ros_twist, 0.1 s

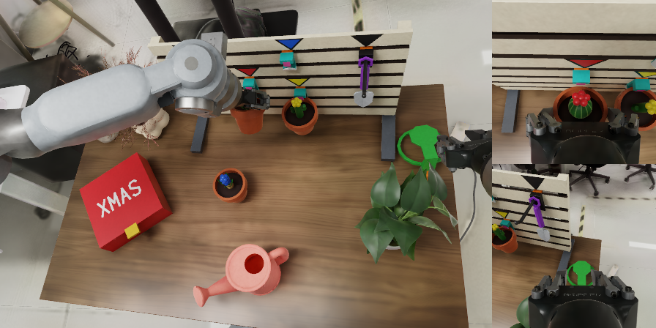R 455 -343 266, 64 12 -76, 18 -98 0, 39. L 587 43 162, 37 0 -93, -3 -100 -1, 82. Camera 162 -186 857, 36 28 -89, 11 -96 -26

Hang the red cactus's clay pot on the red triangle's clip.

right_twist: {linear: {x: 0.000, y: 0.000, z: 0.000}, angular: {x: 0.00, y: 0.00, z: 0.00}}
right_gripper: {position: 0.040}
left_twist: {linear: {x: 0.023, y: -0.010, z: 0.006}, angular: {x: 0.00, y: 0.00, z: 0.00}}
left_gripper: {position: 0.040}
